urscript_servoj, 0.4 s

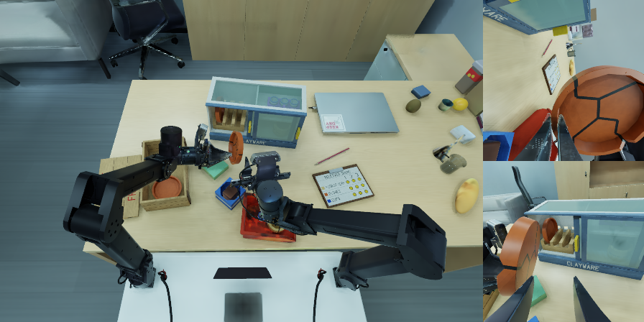R joints 62 81 40 28 48 16, 295 -22 207, 96 23 -17, 21 -97 -11, 40. L joints -15 93 49 17 61 -54, 338 59 162, 17 -96 -22, -10 -24 97, 6. Camera -113 30 866, 52 -2 -85, 0 -100 2
servoj([1.0807, 1.4065, 0.7016, 0.4945, 0.8454, 0.2731]) # right
rq_move(139) # right
servoj([-0.2692, 1.6284, 0.8496, 0.2891, 1.0720, -0.9457]) # left
rq_move(237) # left

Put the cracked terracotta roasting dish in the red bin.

servoj([1.1650, 1.3036, 0.7017, 0.4337, 0.7928, 0.2344]) # right
rq_move(140) # right
servoj([-0.3006, 1.7525, 0.6777, 1.0719, 0.9188, -1.5371]) # left
rq_move(255) # left
